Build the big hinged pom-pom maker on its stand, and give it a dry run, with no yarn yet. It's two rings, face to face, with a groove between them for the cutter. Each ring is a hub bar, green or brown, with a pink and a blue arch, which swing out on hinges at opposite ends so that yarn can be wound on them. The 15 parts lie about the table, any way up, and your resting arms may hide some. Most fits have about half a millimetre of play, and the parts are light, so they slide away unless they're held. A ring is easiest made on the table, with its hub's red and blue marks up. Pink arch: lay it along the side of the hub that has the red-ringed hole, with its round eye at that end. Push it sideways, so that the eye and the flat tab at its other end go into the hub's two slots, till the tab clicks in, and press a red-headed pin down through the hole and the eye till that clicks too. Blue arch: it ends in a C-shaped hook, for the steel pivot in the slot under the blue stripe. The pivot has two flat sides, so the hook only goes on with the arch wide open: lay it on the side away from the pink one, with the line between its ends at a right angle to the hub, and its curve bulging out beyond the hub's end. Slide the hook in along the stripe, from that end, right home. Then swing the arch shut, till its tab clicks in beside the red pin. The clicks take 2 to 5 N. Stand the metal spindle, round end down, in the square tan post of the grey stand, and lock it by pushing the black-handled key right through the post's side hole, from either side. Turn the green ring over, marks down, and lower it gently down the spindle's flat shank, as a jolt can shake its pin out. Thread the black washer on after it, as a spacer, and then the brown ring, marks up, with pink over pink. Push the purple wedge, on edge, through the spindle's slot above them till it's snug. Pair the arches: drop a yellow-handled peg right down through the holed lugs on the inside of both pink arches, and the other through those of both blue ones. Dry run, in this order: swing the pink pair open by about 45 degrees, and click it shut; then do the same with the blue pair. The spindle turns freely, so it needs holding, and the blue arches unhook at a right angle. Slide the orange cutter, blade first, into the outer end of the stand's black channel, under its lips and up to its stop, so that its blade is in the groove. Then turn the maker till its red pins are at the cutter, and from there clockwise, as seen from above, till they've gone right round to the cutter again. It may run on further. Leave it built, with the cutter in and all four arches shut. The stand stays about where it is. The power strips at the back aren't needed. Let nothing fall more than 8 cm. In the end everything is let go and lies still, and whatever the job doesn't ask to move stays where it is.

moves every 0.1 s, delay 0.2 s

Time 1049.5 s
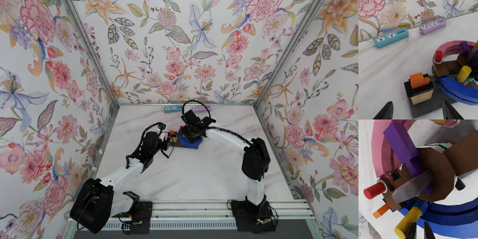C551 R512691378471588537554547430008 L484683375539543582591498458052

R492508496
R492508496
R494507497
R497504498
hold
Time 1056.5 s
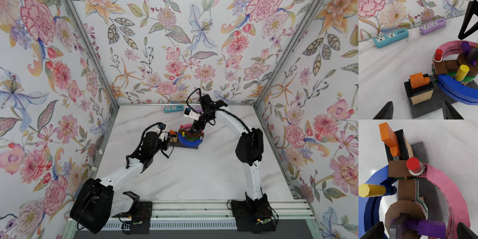C551 R522690391448585505534515593077 L484683375539543582591498458052

R501482496502498505500
R501482496502498505500
R501482496502498505500
R501482496502498505500
R501482496502498505500
R500484496502498505500
R500489496501498504500
R499497497
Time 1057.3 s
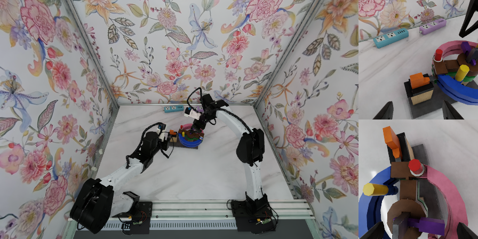C551 R522687391446584506533514593077 L484683375539543582591498458052

R499504498
R500506499
R500506499
R501506499
R500506499
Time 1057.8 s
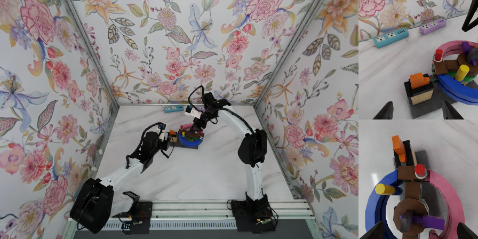C551 R522684391443582507531514594077 L484683375539543582591498458052

R500506499
R500506499
R500506499
R500506499
R501506499
R501506499
R500505500
R500503500
R500503500
R500503500
R501505501500502500500
R502507502500504500500
R502509502500506500500
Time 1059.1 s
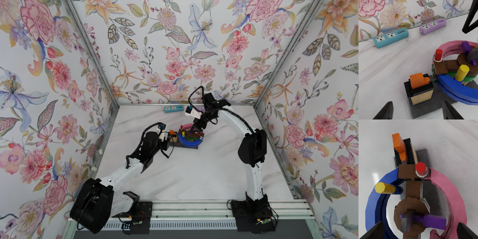C551 R522685390443582506531515594077 L484683375539543582591498458052

R502505505502507500500
R501499507504506501500
R500498508504505501500
R500499508504504500500
R501502507503503499500
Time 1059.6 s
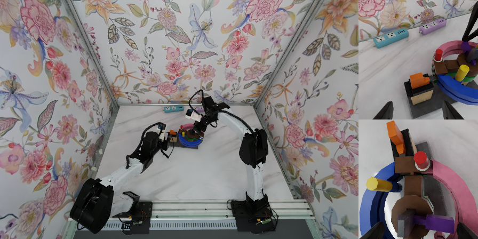C551 R523690389444583505534517592077 L484683375539543582591498458052

R501503506503503499500
R501504506503503499500
R501503506503503499500
R501499506503503499500
R501496506503503499500
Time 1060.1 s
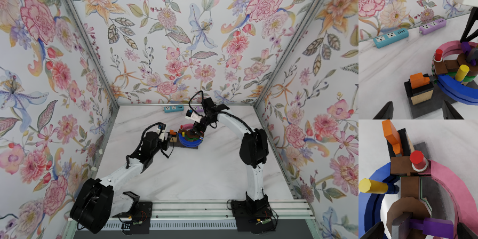C551 R523692389443582506535517592077 L484683375539543582591498458052

R501496505503503499500
R502497505502503499500
R502496505502503499500
R502497504502503499500
R502497504502503499500
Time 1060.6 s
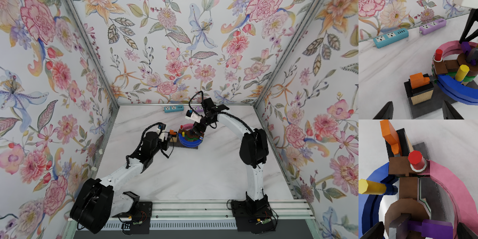C551 R523693390443582507535517592077 L484683375539543582591498458052

R502497504502503499500
R502496504502503499500
R502496504502503499500
R502496504502502499500
R501497504502502499500
R501497504
R502497504
R501497504
R501497504
R501497504
R501497504
R501497504
R501497503
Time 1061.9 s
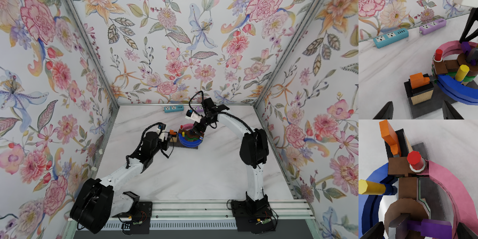C551 R523693390443582508536516592077 L484683375539543582591498458052

R501497503
R500497502
R500497501
R500498501
R500498501
